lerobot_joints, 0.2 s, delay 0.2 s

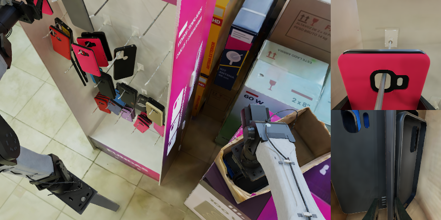R joints 30 116 93 -71 8 61, 334 -146 73, 1 -15 -99, -52 -84 12, 22. L joints 52 85 65 19 39 1, 363 602 346, 97 23 -2, 23 -97 0, 76. Camera 65 -33 809, 37 24 -90, 54 -84 0
{"right_j1.pos": 29.9, "right_j2.pos": 116.1, "right_j3.pos": 93.5, "right_j4.pos": -70.7, "right_j5.pos": 7.5, "right_j6.pos": 61.4, "right_grip.pos": 24, "left_j1.pos": 51.8, "left_j2.pos": 85.3, "left_j3.pos": 64.9, "left_j4.pos": 19.0, "left_j5.pos": 38.7, "left_j6.pos": 1.1, "left_grip.pos": 82}

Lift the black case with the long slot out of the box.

{"right_j1.pos": 29.8, "right_j2.pos": 116.6, "right_j3.pos": 93.3, "right_j4.pos": -70.3, "right_j5.pos": 7.4, "right_j6.pos": 61.3, "right_grip.pos": 23, "left_j1.pos": 51.5, "left_j2.pos": 86.2, "left_j3.pos": 65.9, "left_j4.pos": 18.5, "left_j5.pos": 38.4, "left_j6.pos": 0.9, "left_grip.pos": 65}
